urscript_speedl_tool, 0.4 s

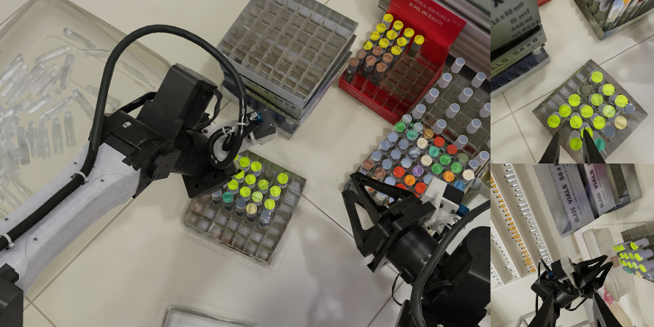R 140 758 236, -57 19 80, -14 94 -32, 35. L -20 849 305, 50 85 18, 33 0 -94, 21. Camera 970, 0 94 34, 100 0 0

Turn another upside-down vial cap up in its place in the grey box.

speedl(in_tool([0.000, 0.000, 0.000, 0.00, 0.00, 0.00]), a=5) # right
rq_move(156) # right
speedl(in_tool([-0.018, -0.010, 0.016, 0.01, -0.01, 0.00]), a=5) # left
rq_move(199) # left
